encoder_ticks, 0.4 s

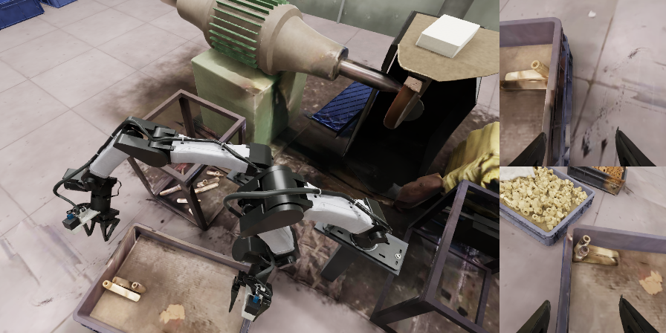R joints 130 146 34 62 -43 -55, -300 26 223, -82 -9 -56, -25 94 22, 63. L joints 122 169 126 -35 -42 -66, -382 547 211, -66 -23 -72, -25 97 -8, 64. Camera -385 -54 1031, 50 34 -80, 56 -83 0
3531,3714,2432,2751,1562,1422,63,3435,3975,3481,1644,1569,1293,64

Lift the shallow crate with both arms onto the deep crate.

3534,3687,2399,2743,1570,1426,64,3429,3980,3503,1626,1570,1293,64
